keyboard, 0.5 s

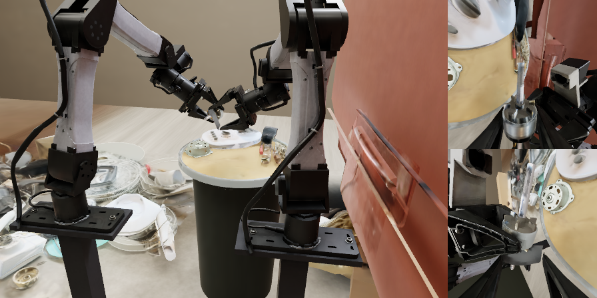R -13 257 849, -87 46 18, 47 88 -3, 59. L -24 259 893, 80 60 -5, 60 -80 -8, 42. Camera 404, 0 38 92, 100 0 0

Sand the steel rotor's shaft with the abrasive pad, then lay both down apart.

R> d47 r32 w25 k1 e2 x41 L> d3 s2 x42
